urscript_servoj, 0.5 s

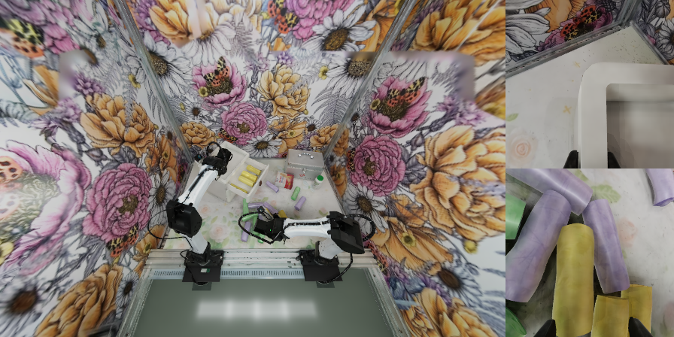R joints 73 91 49 -37 40 31, 188 -65 74, 67 -6 -74, 44 -78 45, 54. L joints -17 98 97 -69 -44 -71, 388 309 263, 44 59 -68, 86 -50 12, 17. Camera -128 55 901, 65 -1 -76, -1 -100 1
servoj([1.2730, 1.5915, 0.8541, -0.6498, 0.7030, 0.5494]) # right
rq_move(108) # right
servoj([-0.2967, 1.7052, 1.6881, -1.2044, -0.7740, -1.2372]) # left
rq_move(208) # left

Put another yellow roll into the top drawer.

servoj([1.1537, 1.7246, 0.7680, -0.3113, 0.6612, 0.3841]) # right
rq_move(106) # right
rq_move(247) # left
